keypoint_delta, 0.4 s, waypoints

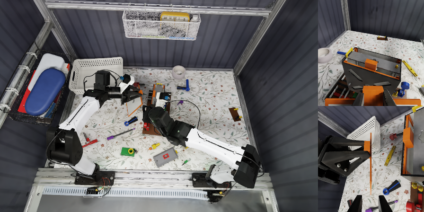R -46 716 383, -48 43 76, 76 64 12, 23. L -90 726 475, 94 28 17, 20 -7 -98, 24. Camera 981, 1 88 48, 100 -2 0

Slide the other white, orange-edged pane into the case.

R479518531503503499496498497 L500500500495502523504499477
